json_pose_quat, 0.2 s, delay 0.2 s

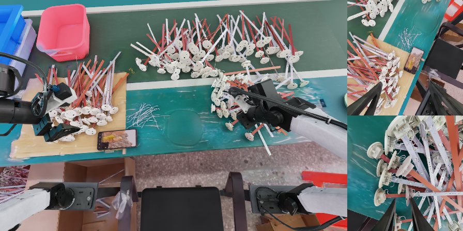R 312 -263 64, 34 10 -93, 59 -80 13, 26. L 239 321 218, 25 -46 -85, -86 -50 1, 91. Camera 49 3 708, 37 1 -93, 2 -100 0
{"right": {"position": [0.312, -0.263, 0.064], "rotation": [0.009, 0.931, 0.317, 0.181], "gripper": 0.026}, "left": {"position": [0.239, 0.321, 0.218], "rotation": [0.140, 0.835, -0.479, 0.231], "gripper": 0.091}}

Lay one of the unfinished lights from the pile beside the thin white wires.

{"right": {"position": [0.312, -0.263, 0.063], "rotation": [0.011, 0.931, 0.317, 0.181], "gripper": 0.000}, "left": {"rotation": [0.140, 0.835, -0.478, 0.232], "gripper": 0.092}}
